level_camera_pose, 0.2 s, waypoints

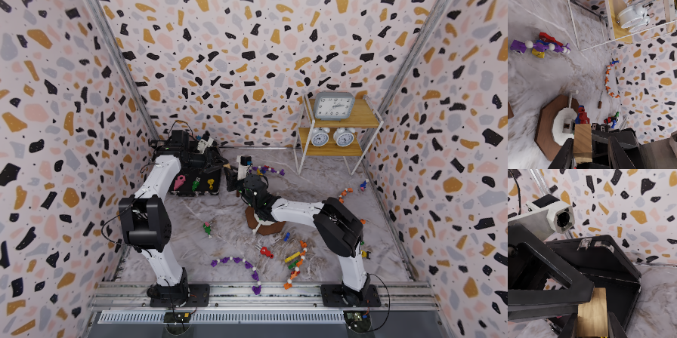R -87 652 535, -59 5 81, 76 36 54, 21. L -107 635 551, 85 44 29, 50 -84 -20, 30. Camera 879, 2 77 64, 100 -2 0
R478663384441505581576536554021 L473659388585544529550416480030

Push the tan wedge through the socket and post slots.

R478663384441505581576536554000 L473660389584545531552417481030
